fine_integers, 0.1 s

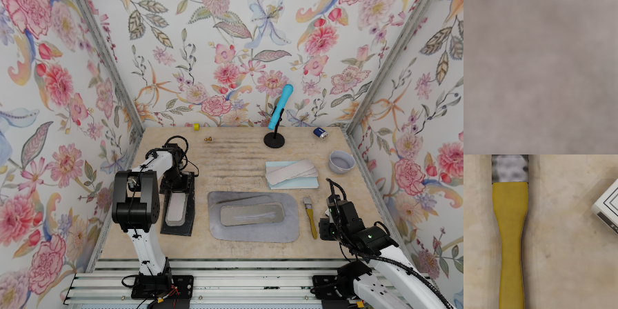R 184 -271 82, 52 -2 -85, -4 -100 0, 39. L 337 299 41, -4 0 -100, 0 -100 0, 75. Camera -124 67 863, 64 1 -77, 0 -100 -1
18400,-27106,8239,30115,-569,8523,3946,33653,29936,4141,31363,60,-652,7518

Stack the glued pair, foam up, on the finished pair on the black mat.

18399,-27111,8236,30102,-575,8524,3894,34153,30153,4077,31454,319,-235,7003
